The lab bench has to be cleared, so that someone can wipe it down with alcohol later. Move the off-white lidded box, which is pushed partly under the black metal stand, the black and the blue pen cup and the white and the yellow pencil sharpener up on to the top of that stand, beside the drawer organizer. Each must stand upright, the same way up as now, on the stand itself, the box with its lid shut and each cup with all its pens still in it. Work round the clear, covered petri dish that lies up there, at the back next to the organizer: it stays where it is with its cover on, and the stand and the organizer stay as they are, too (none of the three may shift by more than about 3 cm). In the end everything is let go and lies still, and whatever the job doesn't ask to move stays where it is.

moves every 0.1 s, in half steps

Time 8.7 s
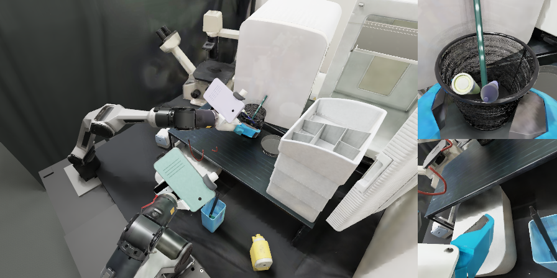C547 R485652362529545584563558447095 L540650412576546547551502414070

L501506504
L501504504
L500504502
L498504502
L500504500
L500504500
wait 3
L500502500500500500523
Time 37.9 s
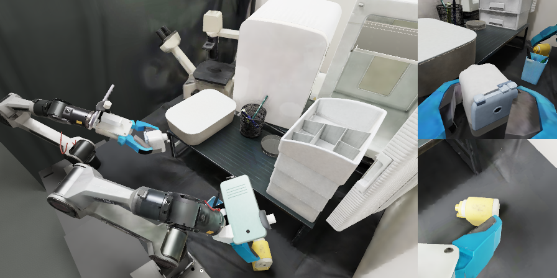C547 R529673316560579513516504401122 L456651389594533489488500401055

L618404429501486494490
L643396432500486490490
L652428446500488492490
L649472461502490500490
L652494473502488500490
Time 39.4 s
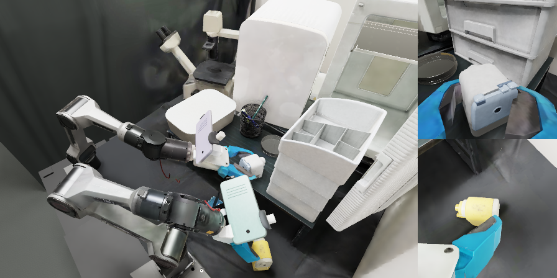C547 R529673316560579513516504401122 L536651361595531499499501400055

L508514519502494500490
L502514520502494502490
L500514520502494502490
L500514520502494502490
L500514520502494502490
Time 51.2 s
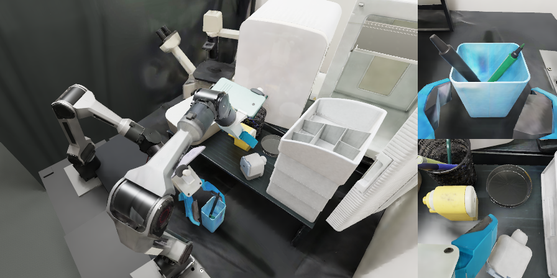C547 R526644386540579546576500435107 L502685340564550442433500426079

R478464355490502482500 L507502493498500500460
R492506344486504480500 L507502493500500500460
R504538340483508479500 L505502493500500500473
R518564349483510479500 L503502493500500500473
R528578359485512477500 L502504498500500500473
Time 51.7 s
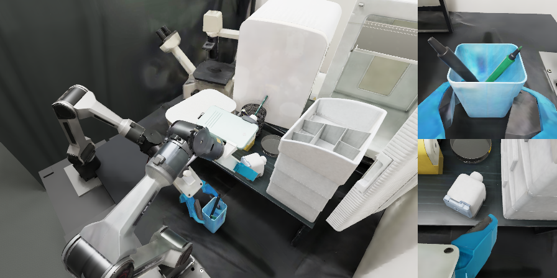C547 R524647357549579538572487432107 L503685339564550442433500426056

R546584378488514474500 L502504500
R561586391490516469500
R583582405493520467500
R597578415495524466500
R609552426505528462500 L499484506500490500490
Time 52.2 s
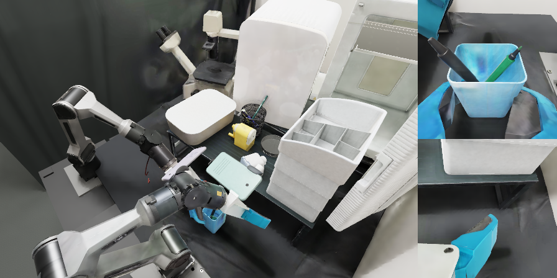C547 R534669332565573522557472423107 L503685338565549442433500426056

R615532433512530459500 L498464511500480500490
R608508437518530458500 L494448522500460500490
R596496439522530457500 L492432532498444498490
R577486447523522461500 L493442528497458496490
R564480454523516465500 L497462523496474499490
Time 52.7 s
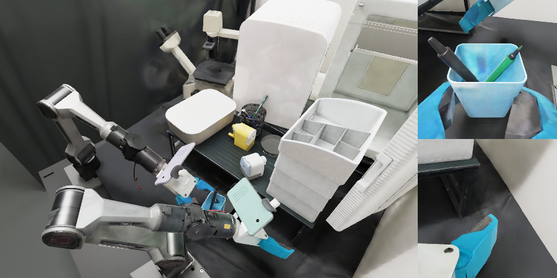C547 R554677315585552508526472407107 L502678340576550459452502412056

R552476463523508471500 L499480515496490499490
R540474475522498477500 L500484512
R529476490521490483500 L500484508
R525476491522488487500 L499482506
R523472481526488487500 L499484504
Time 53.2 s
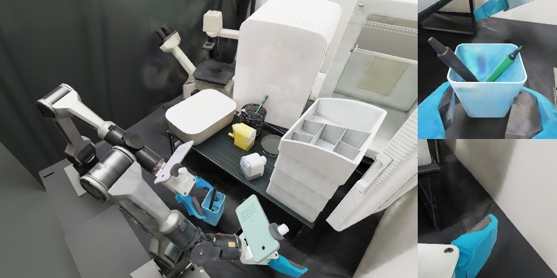C547 R561676305591541510518483403107 L502677341577550461454501411056

R523464471527486484500 L501490504
R520452459530482479500 L501494504
R516448450534478479500 L501498504
R510454469523482481500
R505468493512488487500
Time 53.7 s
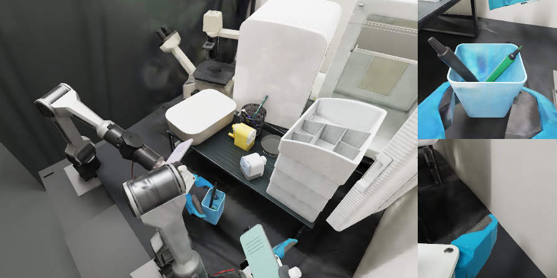C547 R564672296592530524525502403107 L502676342578549461455501411056

R502480508503492493500
R502484508501494494500
R503486505501496494500
R505484503501496494500
R505488503
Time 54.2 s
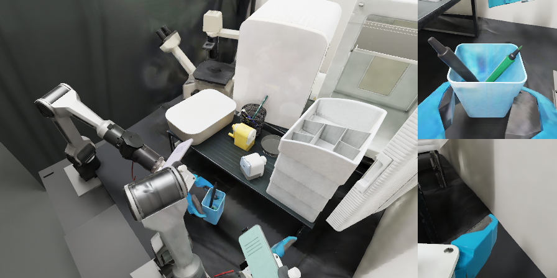C547 R564671297592528526527503404107 L502676342578549461455500410056

R502492502
hold
hold
hold
hold
L497466513500482500490
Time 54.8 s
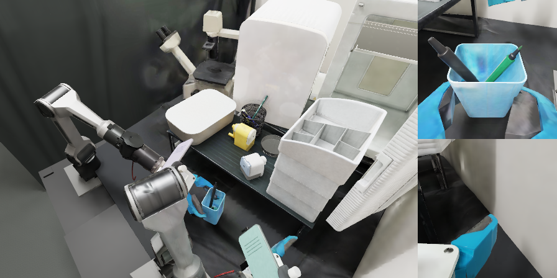C547 R565670297592527527528502404107 L502676342578549462456501410056

L493432526500464498490
L491390545502450500490
L490362551500446502490
L491354565499444504490
L493358577499444504490
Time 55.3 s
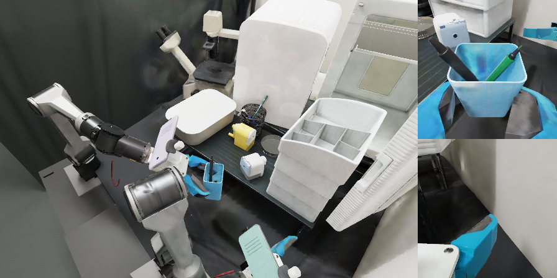C547 R565670297592527527528502404107 L502651352587548493491501400056

L518396607501442504490
L540440626503438505490
L561502626504444507490
L574538622504448507490
L561554579503464504490
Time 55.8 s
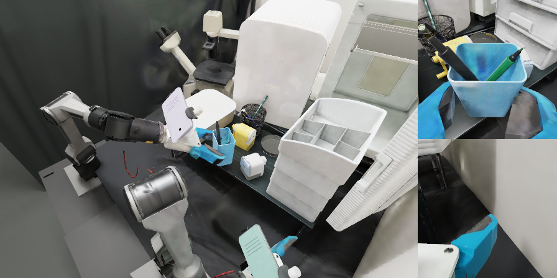C547 R565670297592527527528502404107 L511641375582550526530501405056

L545556540504480501490
L527536513504492499490
L516516497
L513506491
L510504490
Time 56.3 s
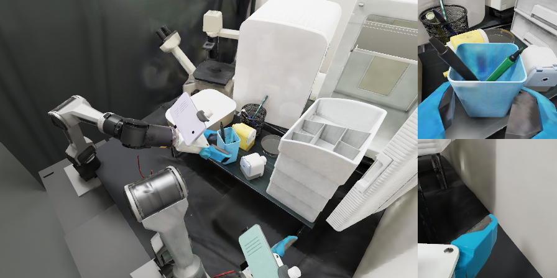C547 R565670297592527527528502404107 L514647380580551533537502407056

L510504490
L510506490
L508504490
L506504491
L503502493
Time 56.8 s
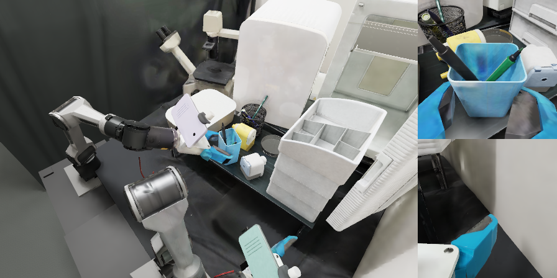C547 R565670297592527527528502404107 L515647379580550533536503407056

L501500496
hold
hold
hold
L500500500500500500522
L498500498500500500522
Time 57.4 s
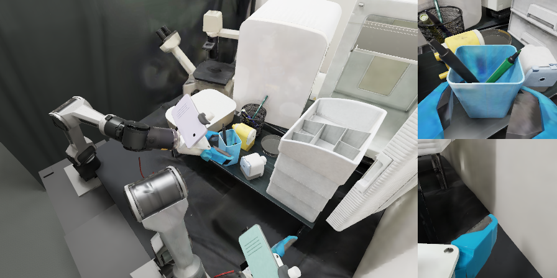C547 R565670297592527527528502404107 L515647378580550533536503407059

L498500498500500500517
hold
L480488494
L465474489
L440440488498508502519
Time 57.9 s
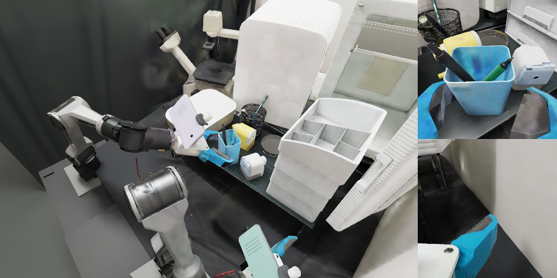C547 R565670297592527527528502404107 L513645376581549532534503406080

L423412493498518502519
L422398498498524502516
L428400498498528500507
L451442500500518502500
L474476503501510504500
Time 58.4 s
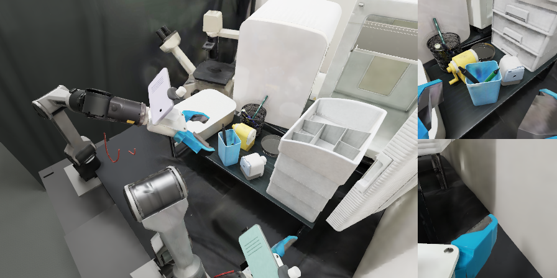C547 R565670297592527527528502404108 L502627374586548518520502402100

L489498504
L493506506
L493504506
L493502507
L495500505
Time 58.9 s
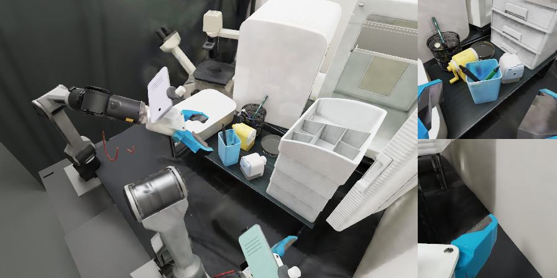C547 R565670297592527527528502404108 L501627374585550517518503402100

L496500503
hold
hold
hold
hold
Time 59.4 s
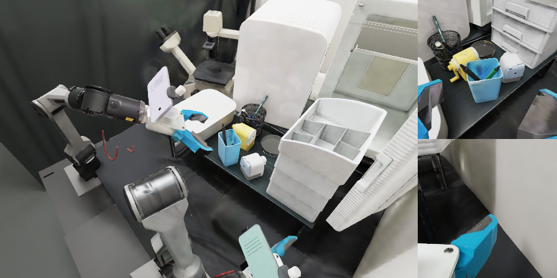C547 R565670297592527527528502404108 L500627374585550517519503402100

hold
hold
hold
hold
hold
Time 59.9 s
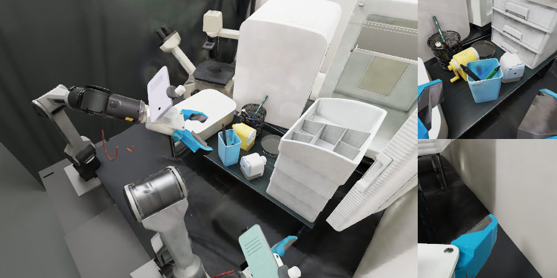C547 R565670297592527527528502404108 L500627374585550517519503402100

hold
hold
hold
hold
hold
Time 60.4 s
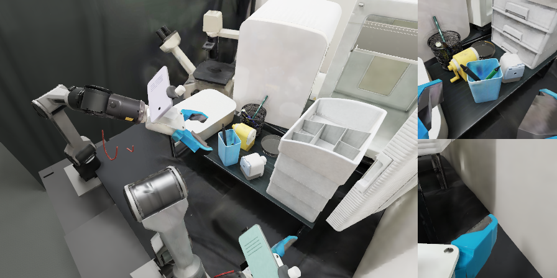C547 R565670297592527527528502404108 L500627374585550517519503402100

done
